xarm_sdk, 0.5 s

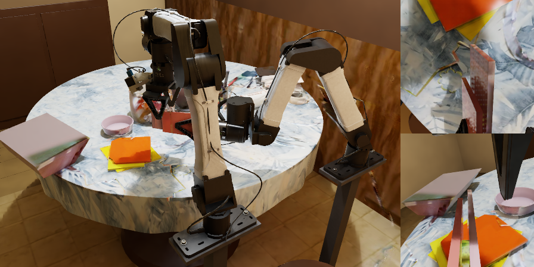R 306 170 129, 76 65 -3, 62 -75 -23, 13. L 332 202 179, -4 2 -100, 64 -77 -4, 92. Camera -490 607 638, 73 -46 -51, -54 -84 0
right.set_servo_cartesian([306.0, 170.1, 129.1, -96.9, -76.6, -43.1])
right.set_gripper_position(120)
left.set_servo_cartesian([332.4, 201.5, 179.2, -177.7, 0.8, 40.0])
left.set_gripper_position(846)

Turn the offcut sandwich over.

right.set_servo_cartesian([305.7, 170.0, 132.3, -268.5, -41.7, 128.7])
right.set_gripper_position(0)
left.set_servo_cartesian([337.9, 195.7, 186.9, -179.5, 0.3, 40.0])
left.set_gripper_position(848)
